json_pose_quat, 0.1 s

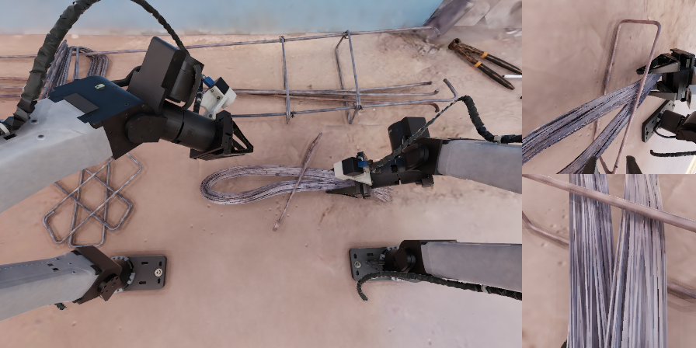R 189 -178 38, 0 81 -58, 100 0 0, 42. L 234 24 148, -2 -72 -70, -9 -69 72, 21. Camera 59 8 567, 28 -3 -96, -3 -100 3
{"right": {"position": [0.189, -0.178, 0.038], "rotation": [0.324, -0.629, -0.629, -0.323], "gripper": 0.042}, "left": {"position": [0.234, 0.024, 0.148], "rotation": [0.390, 0.920, -0.045, 0.008], "gripper": 0.021}}

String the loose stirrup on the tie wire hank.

{"right": {"gripper": 0.000}, "left": {"position": [0.196, 0.107, 0.149], "rotation": [0.307, 0.942, -0.135, -0.010]}}
